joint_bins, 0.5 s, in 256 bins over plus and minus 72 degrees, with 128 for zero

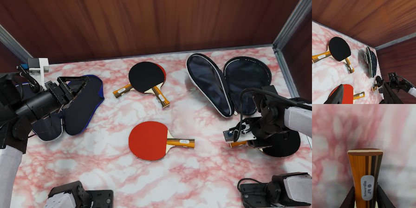R joints 5 81 34 -45 -8 -91, 180 -270 17, -4 15 -99, 99 10 -2, 29. L joints 12 57 50 -27 50 -31, 298 242 284, 69 -63 -35, -14 -59 79, 57. Camera 0 2 729, 44 6 -89, -3 -100 -9

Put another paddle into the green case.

128 123 133 120 128 128 103 128 128 128 128 128 128 156
